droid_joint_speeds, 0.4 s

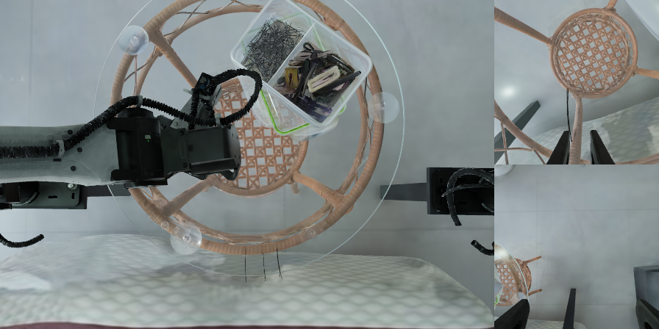R joints -12 76 98 -84 -6 -12, 271 -442 317, 48 0 -88, 1 -100 0, 94. L joints -83 96 52 -37 -13 -58, 79 101 27, 25 -13 -96, -39 -92 2, 18. Camera -9 4 704, 7 2 -100, 1 -100 -2

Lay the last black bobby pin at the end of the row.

[0.00, 0.00, 0.00, 0.00, 0.00, 0.00, 0.00, 0.01, 0.01, 0.01, -0.01, 0.01, 0.01, 0.79]
